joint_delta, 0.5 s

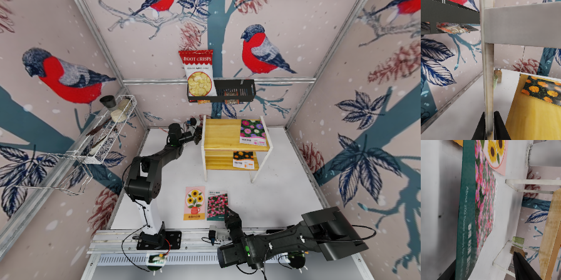R joints 101 94 40 -23 61 -12, 97 -17 65, 84 27 -47, 46 10 88, 48. L joints -10 113 73 40 57 0, 486 79 244, 40 -92 0, -92 -40 0, 8. Camera -52 63 796, 65 0 -76, -1 -100 0

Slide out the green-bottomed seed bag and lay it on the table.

R504443578276364550518 L500500500500500500496
